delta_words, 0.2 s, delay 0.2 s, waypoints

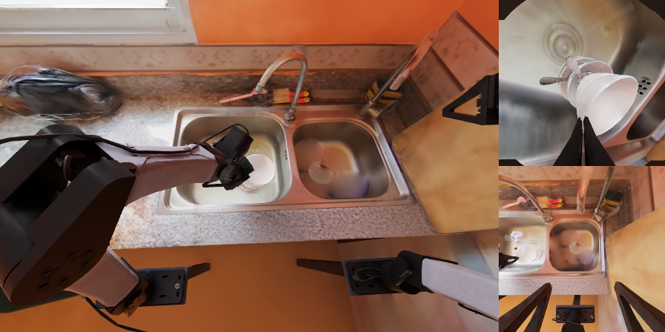R 400 233 226, -2 87 50, 100 0 3, 92. L -6 565 237, 31 92 23, 78 -39 50, 4. Camera 748, 2 90 44, 100 -2 0

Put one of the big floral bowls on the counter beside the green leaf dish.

L left 42 up 97 near 11 tipaway 2 cw 1 tipright 2 close 4
